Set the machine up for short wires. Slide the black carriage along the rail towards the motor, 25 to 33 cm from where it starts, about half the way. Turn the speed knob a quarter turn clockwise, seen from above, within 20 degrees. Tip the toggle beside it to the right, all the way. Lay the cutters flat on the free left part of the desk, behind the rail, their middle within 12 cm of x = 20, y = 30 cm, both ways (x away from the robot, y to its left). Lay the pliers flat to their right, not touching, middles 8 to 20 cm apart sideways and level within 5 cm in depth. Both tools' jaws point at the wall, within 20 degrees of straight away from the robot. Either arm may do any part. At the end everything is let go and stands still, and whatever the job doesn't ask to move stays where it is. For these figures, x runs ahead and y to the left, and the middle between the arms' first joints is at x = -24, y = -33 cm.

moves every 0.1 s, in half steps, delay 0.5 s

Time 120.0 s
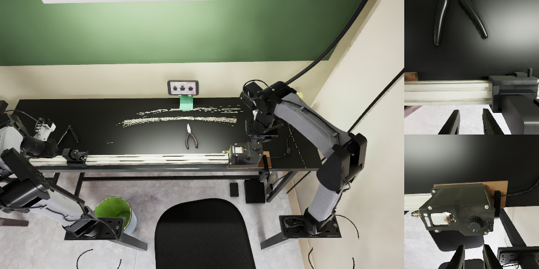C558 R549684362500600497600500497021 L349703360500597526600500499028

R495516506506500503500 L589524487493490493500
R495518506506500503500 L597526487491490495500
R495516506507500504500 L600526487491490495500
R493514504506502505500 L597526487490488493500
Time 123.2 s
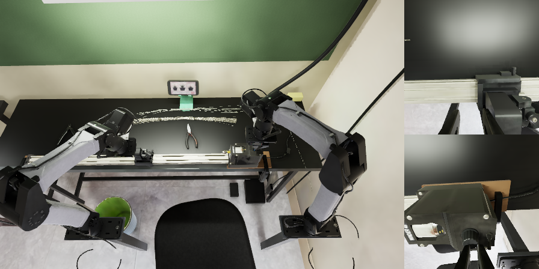C558 R550693360501600496600499497010 L424702361501596527600499499028

L504520501496496504500
L504520501496496504500
L504520501496496504500
L504520501496496504500
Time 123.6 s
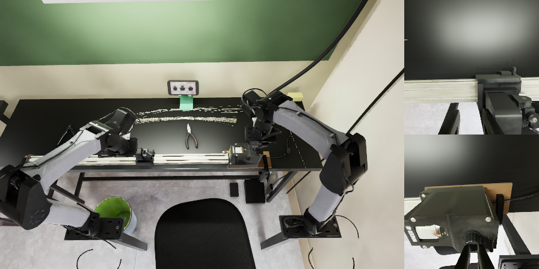C558 R550693361500600497600500497010 L425702361501597526600499499028

L504520501496496504500
L503516503
L503510503
L502502504
L502500504
L502500504
L502500504
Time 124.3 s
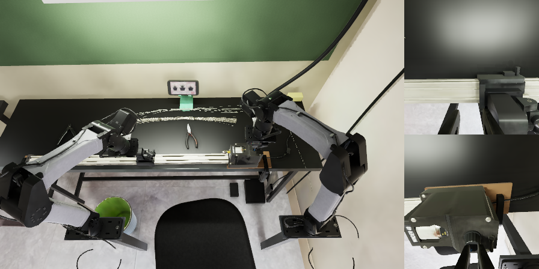C558 R550693361500600497600500496010 L425704361500597524600500500028

L502500504
L502500504
L502500504
L502500504
L503500503
L503500503
L502500504
L503500503
R500500500500500500540 L493496510
R501500499500500500540 L484490518503498500500
R501500499500500500529 L478482547507496501500
R508502497498500496508 L474476572510496501500
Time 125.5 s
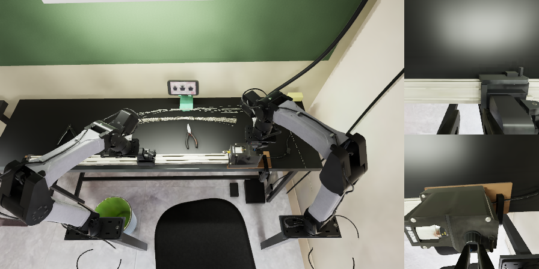C558 R550693361500600497600500496010 L425704361499597523600501501028

R510500498 L473478570510496501500
R514502497498500493500 L487488570509498503500
R514502497498500493500 L504494569507498504500
R514502497498500493500 L517496581507498504500
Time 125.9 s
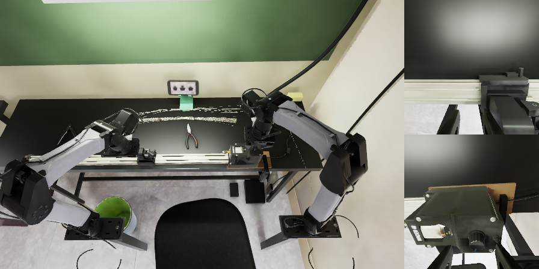C558 R548693361498600498600502497053 L425704362499597524600500501028

R514502497498498493500 L536500564509494505500
R514502497498494493500 L551502542512492505500
R513502498498492493500 L563504523510490507500
R513502498500484492500 L567506516510488507500
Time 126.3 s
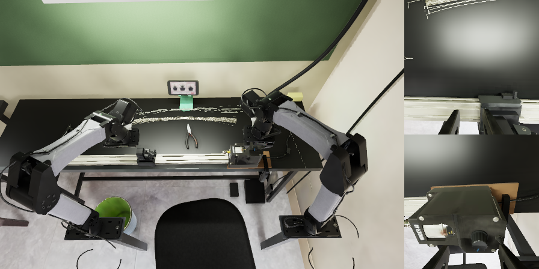C558 R548693361497600498600503497056 L425701373500596528600499504028

R513502498500476492500 L563506518513486507500
R513502498500468492500 L558508513513484507500
R513502498500462492500 L558508511513484507500
R513502498500456492500 L561508513513482507500
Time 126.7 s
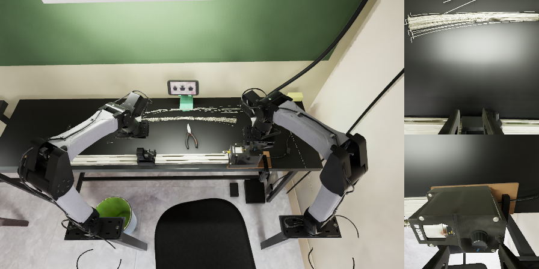C558 R548693361497600498600503497056 L434702381500595530600499503028

R513502498500458492500 L550506514512484508500
R513502498500454492500 L547506514512484508500
R513502498500452492500 L547508511513484509500
R513502498500458492500 L527506509509484511500
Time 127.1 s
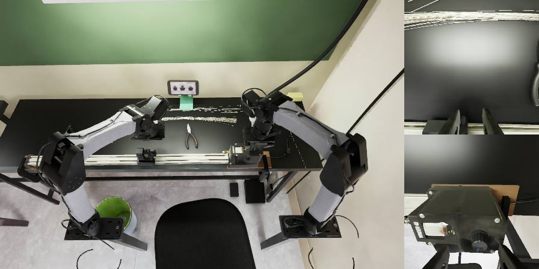C558 R548693361497600497600503506056 L451705382500594534600499504028

R513502498500458492500 L527512506508486512500
R511504497500456492500 L523514508508484512500
R510504495498464493500 L507512507506486514500
R510506495500464494500 L504516501505488515500
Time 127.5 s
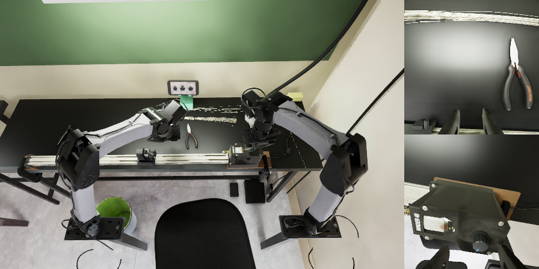C558 R548693361497600497598504522056 L464706382500593538600497507028

R510508495500464494500 L499516501503488517500
R508508497500468494500 L495514506503490517500
R506504503501470496500 L492516503502490515500
R504502504503472497500 L485516502502492515500
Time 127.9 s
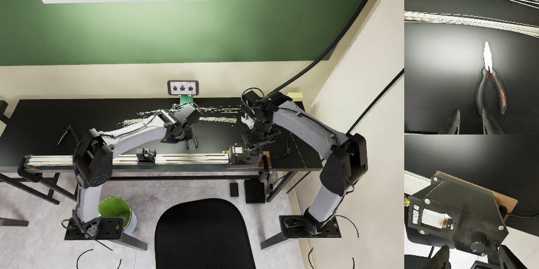C558 R548693361498600498592502540056 L476708384501591542599495510028

R504504504503474497500 L483512503502492515500
R503504503501478499500 L480510504503492517500
R502502504501478499500 L480510504503492517500
R500502506503478500500 L477512504502492518500
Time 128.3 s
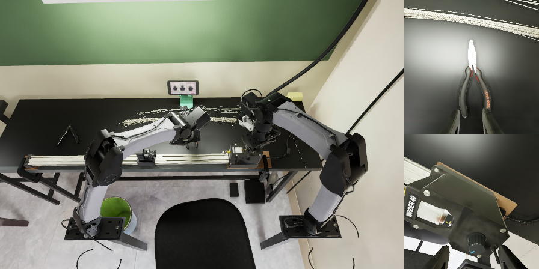C558 R549694360500600496586502551056 L482709383500590544599495512028

R500502506503478500500 L477512504501494517500
R500504506503478500500 L475512504501494517500
R499504507503476500500 L470510502501494517500
R497502509503478500500 L468508503501494517500
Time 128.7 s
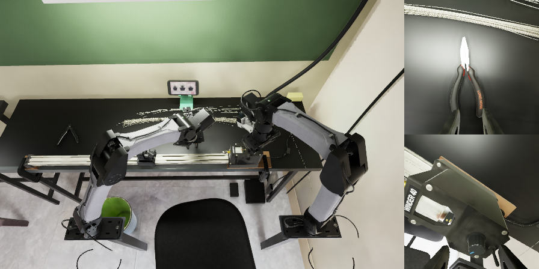C558 R549695360501600496581502558056 L485711383499590545599494514028

R497502509506480500500 L466506504501494517500
R497502509506484500500 L465506503501494517500
R497502509506486500500 L465506503501496517500
R498500511504488501500 L465508503501496517500
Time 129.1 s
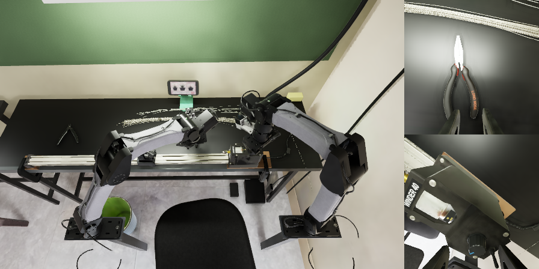C558 R549695360501600495576502565056 L487712383499589545599494514028

R496500513504490501500 L465508503501496517500
R495500512504492501500 L465508503501496517500
R495498512504494501500 L465508503501496517500
R495500512504494501500 L465508503501496517500
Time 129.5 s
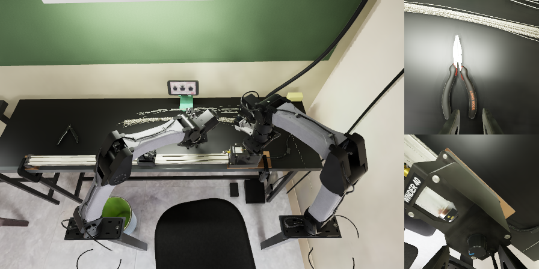C558 R550696359502600495573502569056 L487711384499589545599494515028

R495498512504494501500 L468506503501496514500
R495498512504494501500 L476504502500498511500
R495500512504494501500 L482502502502498507500
R495498512504494501500 L486502503
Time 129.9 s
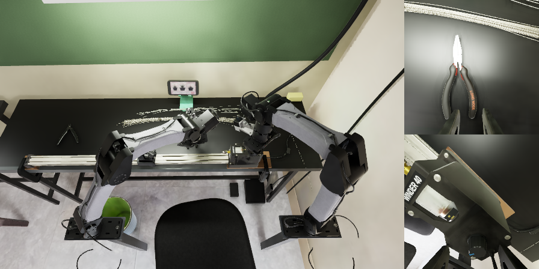C558 R550696359502600495572502570056 L487711384498589545599495515028

R495500512504494501500 L489502503
R495498512504494501500 L490504502
R495498512504494501500 L490504502
R495500512504494501500 L490504502
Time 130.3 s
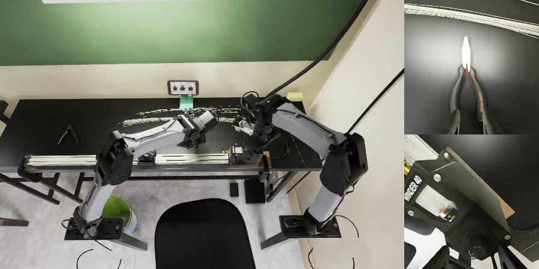C558 R550696359502600495572502570056 L485712383493589545599500516028

R495498512504494501500 L490504502
R495500512504494501500 L492504500
R495498512504494501500 L492504500
R495498512504494501500 L492504500
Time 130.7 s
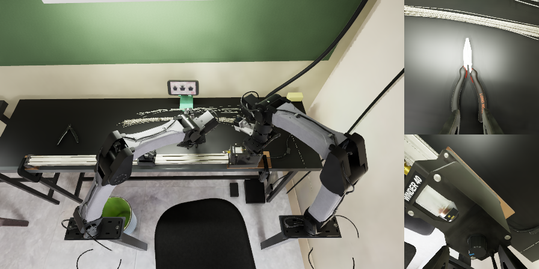C558 R550696359502600495572502570056 L484712384492588546599500516028

R495498512504494501500 L492504500
R495498512504494501500 L492504500
R495498512504494501500 L493504499
R495498512504494501500 L493504499
R496498510504496501500 L493504499
R495498509 L493504499
R496498507 L493504499
R496498507 L494504497
R496498507 L494504497
R497498506 L494504497
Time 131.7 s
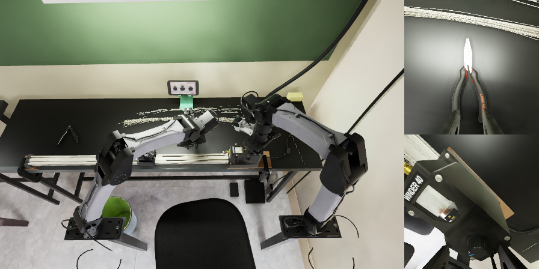C558 R549696360502600495570502571056 L484712384492588546599500516028

R497498506 L494504497
R497498506 L494504497
R497498506 L494504497
R497498506 L496502499
R497498506
R497498506
R499500504
R499498504
R497498503
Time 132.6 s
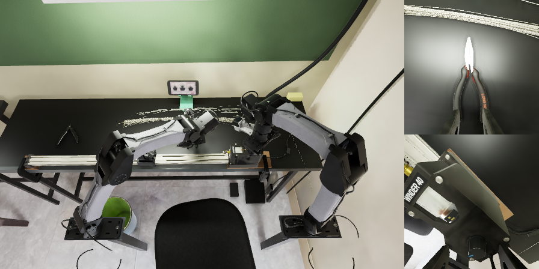C558 R549696360502600496570502572056 L484712383491589546599501516028

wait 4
R499500501500500500495 L500498500500500500540
R499500501500500500495 L500498500499500499540
R500502500500500500492 L500498500499500499534
R500502500500500500492 L501498501500500500514
R500502500500500500492 L501498501499500499508
R500502500500500500492
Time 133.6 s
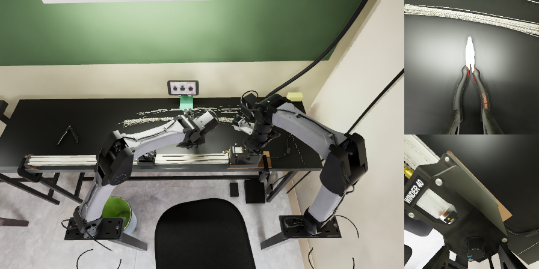C558 R549695361501600497570501572056 L484712383491589546599501516037

R500502500500500500492
R500502500500500500492 L504498501
R501502499500500500492 L504498501
R501502499499500499492 L504498501
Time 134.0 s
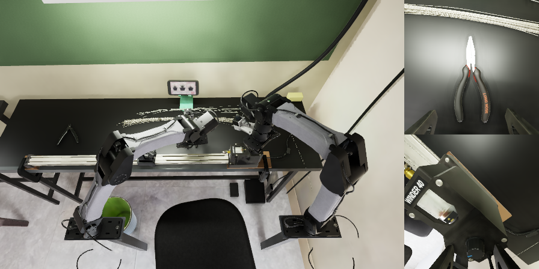C558 R549695361501600497570501572044 L483712383491589545599502516080

R501502499499500499492 L504498501
R501502499499500499492 L504498501
R501502499499500499492 L503498503
R501502499499500499492 L504498501
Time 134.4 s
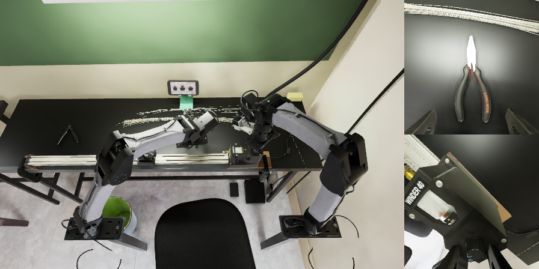C558 R549695361501600498570501572032 L483712383491589545599502516081

R501502499499500499492 L504498501
R500502497497500500492 L504498501
R500502497497500500495 L503498503
R500502497497500500495 L503498503
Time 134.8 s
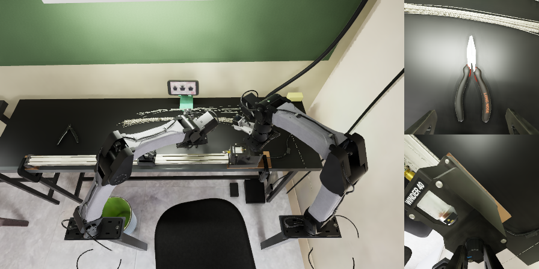C558 R549695361501600498570501572022 L483712383491589545599502516081

R498502496497510500506 L504502504
R498502496497520500500 L504506504500498497500
R498502496497548500500 L503516508500496497500
R500502497497574500500 L505524513501494499500
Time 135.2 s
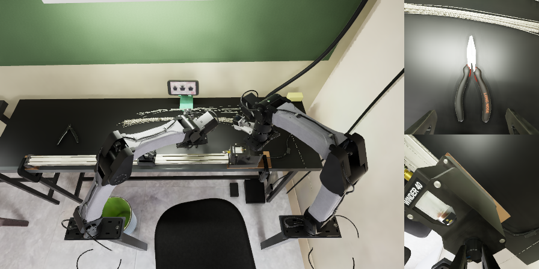C558 R549695361502600498569500572018 L483712383491589545599502516081

R500502497497598500500 L505534515501492499500
R498502496497612500500 L505536518501490496500
R498502496497616500500 L508528521503490494500
R498502496497616500500 L508520524505492494500
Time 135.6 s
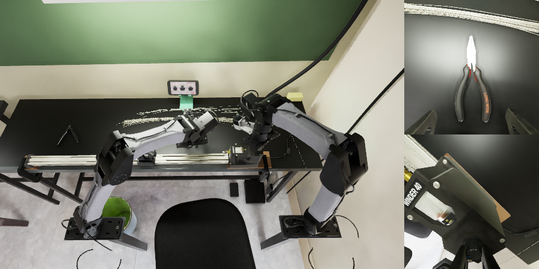C558 R549695361501600498572500569018 L483712383491589545599502516081

R500502497497608500500 L509518525507494493500
R500502497497600500500 L511516527508494491500
R498502496497578500500 L511510527508494491500
R498502496497572500500 L508514524507494493500
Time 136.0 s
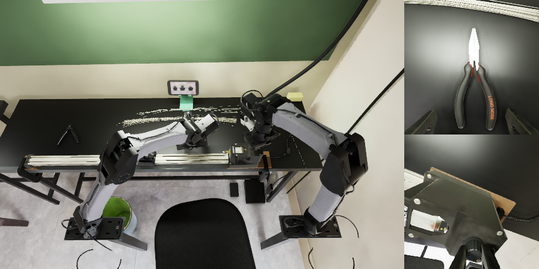C558 R549695361501600498596500529018 L482718383487590542598506518081

R498502496497572500500 L506518522505496494500
R500502497497572500500 L505520521505496494500
R500502497497570500500 L506518520505496494500
R500502497497564500500 L505516518505496494500
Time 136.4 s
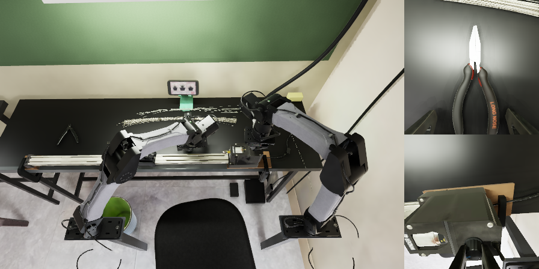C558 R550695361500600498599500484018 L482720384487590543598505519081

R498502496497558500500 L502516515504496496500
R498502496497548500500 L501516514504496496500
R498502496497540500500 L501516514
R500502497497532500500 L502514513
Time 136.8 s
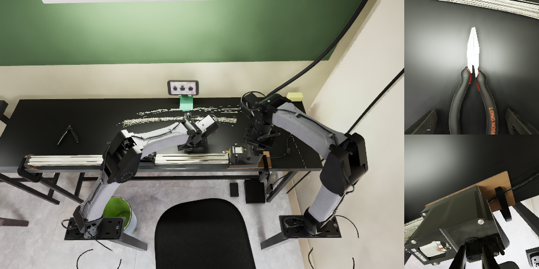C558 R550695361499600499590500455018 L483721385488589543598504519081

R500502497497526500500 L502512513
R498502496497518500500 L502512513
R498502496497514500500 L502512513
R498502496497510500500 L502512513
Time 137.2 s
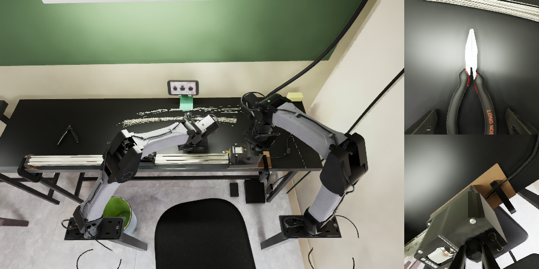C558 R550695361499600499579500438018 L483722385488589543598504519081

R500502497497508500500 L502512513
R500502497497508500500 L500512511
R498502496497508500500 L499510507
R498502496497506500500 L497510503
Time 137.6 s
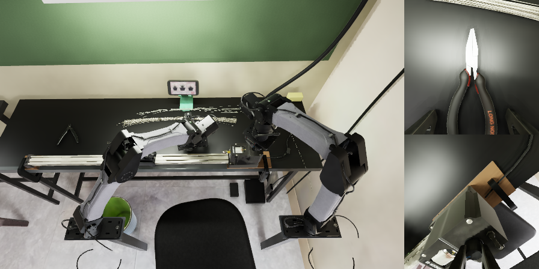C558 R550695361499600499573500431018 L483722385488589543598504520081

R498502496497506500500 L497510500
R500502497497506500500 L497510497
R500502497497506500500 L497508497
R500502497497506500500 L496510496
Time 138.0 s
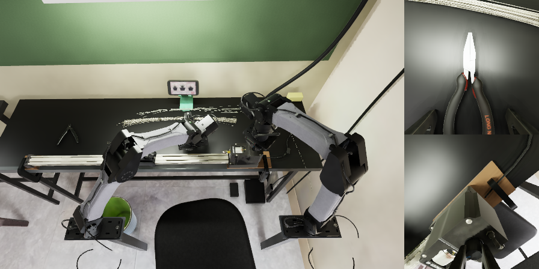C558 R550695361499600499572500431018 L483722387490589545598501521081

R498502496497506500500 L496510496
R498502496497506500500 L496508496
R498502496 L496510496
L496508496
L496510496
R500502497497504500516 L496510496497500503492
R500502497497502500516 L496510496497500503492
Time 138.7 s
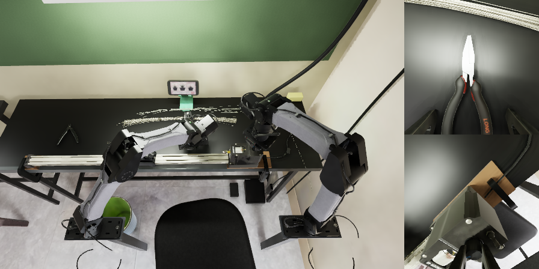C558 R550695361499600499572500430018 L484722387490588546598500521081

R500502497497502500511 L496508496497500503484
L497510494496500502484
L498510493496502502484
L498510493494502503484
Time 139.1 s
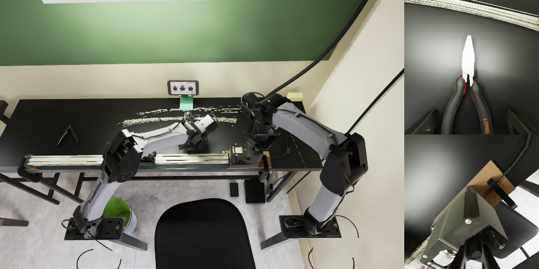C558 R550695361499600499571500429023 L484722387490588546598500521078

L500508492494502503484
L500508492493502502484
L500508492493502502492
L500510492493502502492
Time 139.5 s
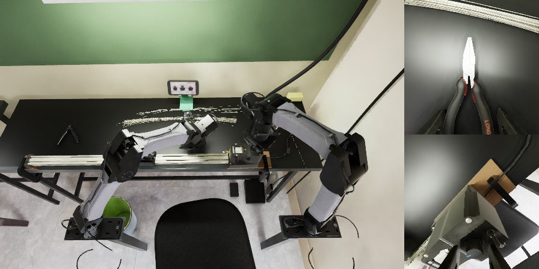C558 R550695361498600499570500429033 L483722388489588547598501522059

R503488497 L500496492494502500492
R503472497 L500482492494502500490
R504444496 L497450492494502500490
R508426491 L494418495
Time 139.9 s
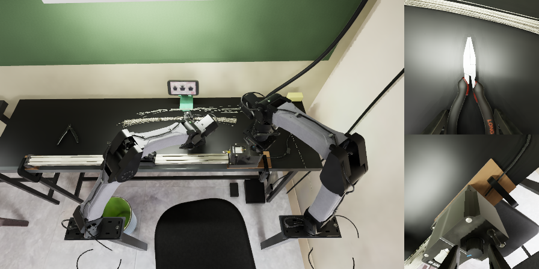C558 R549695361498600499570500428033 L483722388489588547598501522053

R512426487500490492500 L484394496
R518436484504480484500 L479378499497506497490
R525450482505472477500 L463386496497508497490
R525454488508468474500 L455384496500510494490
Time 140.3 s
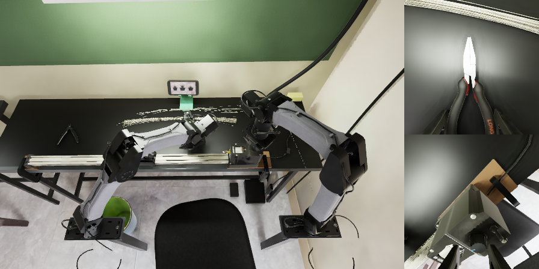C558 R549692362497600500570502429033 L483722388489588547598501522053

R530468495510468474500 L452402499503510491490
R533482500509470476500 L452432493501512493490
R531494499506476479500 L469454493500512492490
R527498503508478483500 L486466498501512490490
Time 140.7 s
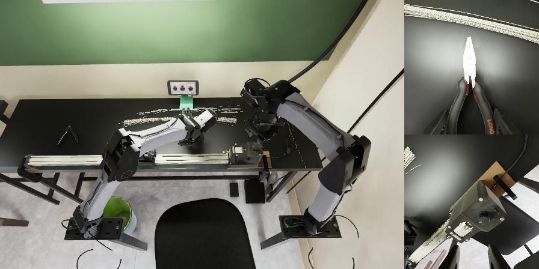C558 R548678363496600505572506431033 L479716389485589544597505523053

R524500506508480486500 L500460503505512486490
R523504505508482486500 L503452506507512484490
R521504503508484488500 L507444507508510483490
R520504505510486490500 L510442510511510483490
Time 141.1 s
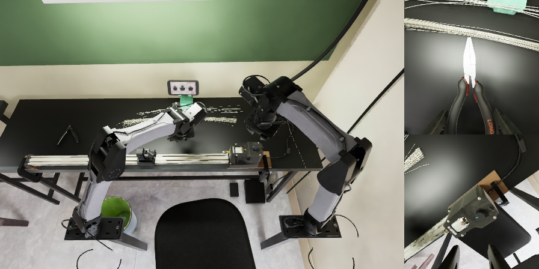C558 R549675363502600509579504439033 L470711389483589543597507523053

R517502508511486491500 L509444508509508484490
R516500512514486494500 L507448504508508486490
R513496512513488495500 L510446507508508486490
R513492512514490497500 L512444505507508484490
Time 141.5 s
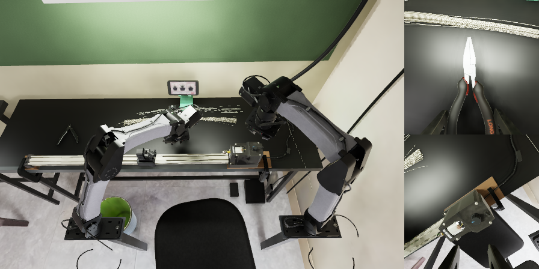C558 R551675363506599510583500445033 L465715388483590541597509521053

R513490512515490498500 L513442504508508483490
R512490511513492498500 L516440504509508484490
R512488508513492498500 L517440502508508486490
R510486510513492498500 L520440505508508486490
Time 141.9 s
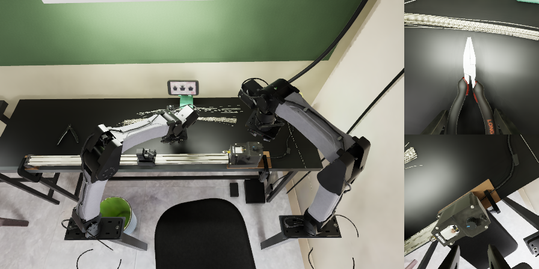C558 R552678363509599509585497448033 L463716389483589541597509521053

R510486507513494498500 L520440505508508486490
R510486507513494498500 L520440505508508486490
R510486507511494500500 L520440505508508486490
R512486508511494500500 L519440504508508486490
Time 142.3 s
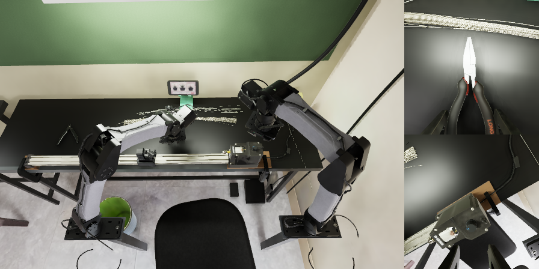C558 R552678364509599510586497449033 L462716389484590542598508520053

R510486507511494500500 L519440504508508486490
R510486507511494500500 L519440504508508486490
R510486507511494500500 L519440504508506486490
R509486505511494500500 L519440504508506486490
R509486505511494500500 L517440502507506487490
R510486507511494500500 L518440501507506487490
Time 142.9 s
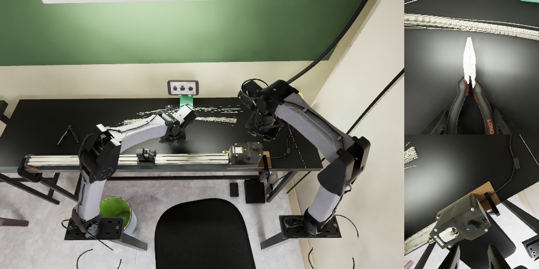C558 R552678364509599510586497450033 L462716389484589542598508520053

R500500500500500500500 L500500500500500500490
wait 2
L501494501
L503490503
L503488503
L504488501
L497476503
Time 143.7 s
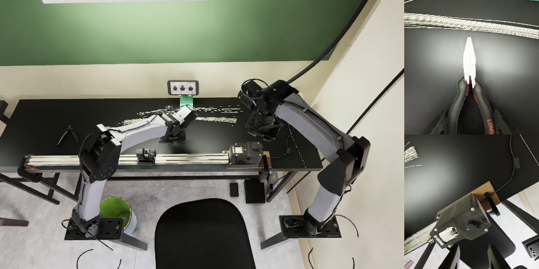C558 R552678364509599510586497450033 L462717389483590541598509520053

L492464503503502497490
L460440501504506496490
L432416500503510494490
L415414500505512491490
L421418508509516487490
L431442504509518487490
L462462503505520488490
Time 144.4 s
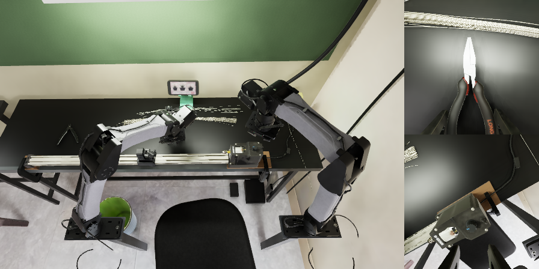C558 R552678364509599510586497450033 L461717389483590541597510520053

L465468505507520487490
L462462508509520484490
L445458509512520484490
L462452514512518484490
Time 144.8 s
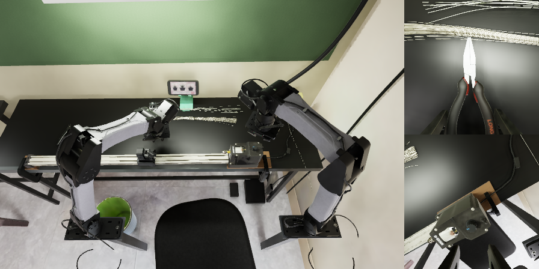C558 R552678364509599510586497450033 L442711389482590540597511520053

L465454517514518485490
L464458515514522485490
L448464509511522485490
L461460513512518487490
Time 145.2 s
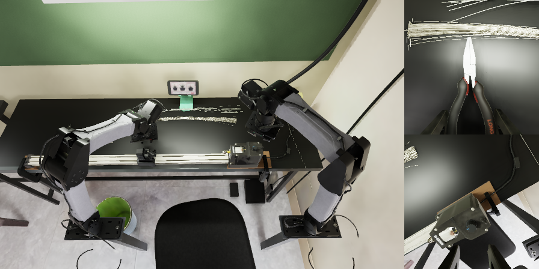C558 R552678364509599510586497450033 L432713388483591539598511517053

L465458517515520487490
L467458518516522485490
L452460516516524485490
L461458518515520487490
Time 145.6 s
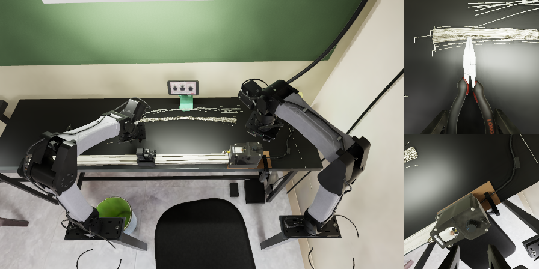C558 R552678364509599510586497450033 L418713387486591539599509515053

L465458520518522487490
L464458521518524487490
L457460520518526487490
L443458520519524488490
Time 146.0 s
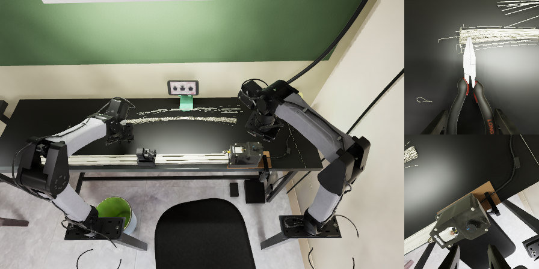C558 R552678364509599510586497450033 L406713387489592538599506513053

L444456522521526489490
L464456521519526491490
L464462524519526491490
L464468527519526491490
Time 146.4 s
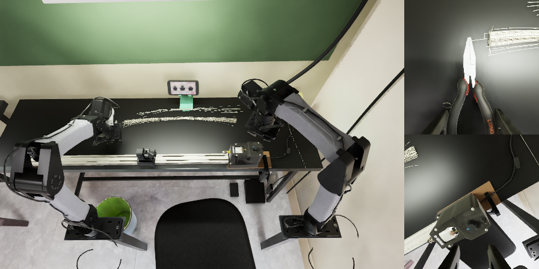C558 R552678364509599510586497450033 L394714387492592538599504511053

L477468528519524491490
L484484532519522491490
L496498534518520492490
L501502534518518492490
